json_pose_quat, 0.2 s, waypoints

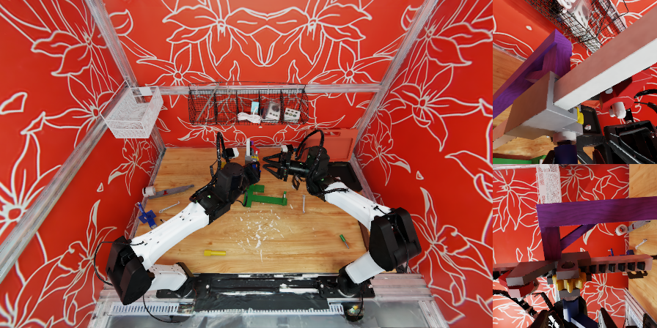R 359 -9 307, 28 96 -4, -5 -3 -100, 37. L 339 35 313, 84 -47 -26, -17 -68 71, 28. Camera -138 59 881, 65 1 -76, 0 -100 -1
{"right": {"position": [0.359, -0.009, 0.307], "rotation": [0.687, -0.712, 0.118, -0.083], "gripper": 0.037}, "left": {"position": [0.339, 0.035, 0.313], "rotation": [0.378, 0.782, 0.126, 0.479], "gripper": 0.028}}

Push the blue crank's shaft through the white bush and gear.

{"right": {"gripper": 0.036}, "left": {"position": [0.320, 0.037, 0.314], "rotation": [0.381, 0.787, 0.132, 0.467]}}
